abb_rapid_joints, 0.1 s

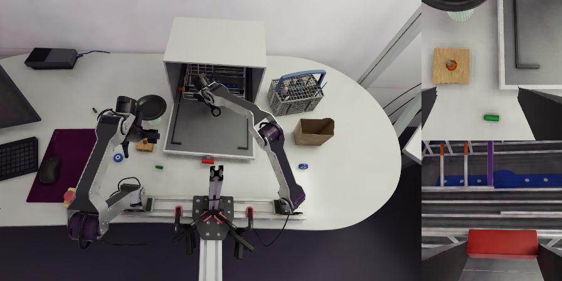R joints 41 133 110 -34 28 37, 486 7 116, 66 -6 -75, -9 -100 1, 56. L joints -4 58 55 -65 1 -2, 221 269 194, 37 -3 -93, -8 -100 0, 73. Camera -188 14 920, 48 0 -88, 2 -100 1
T_ROB_R: MoveAbsJ [40.7,132.9,109.8,-34.5,28.0,37.2], vmax, fine, tool0;
T_ROB_R: g_MoveTo 56.2;
T_ROB_L: MoveAbsJ [-4.2,58.3,54.6,-65.0,0.7,-1.7], vmax, fine, tool0;
T_ROB_L: g_MoveTo 72.7;

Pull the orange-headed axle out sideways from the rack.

T_ROB_R: MoveAbsJ [40.6,132.9,110.6,-35.4,28.2,37.1], vmax, fine, tool0;
T_ROB_R: g_MoveTo 49.9;
T_ROB_L: g_MoveTo 74.3;
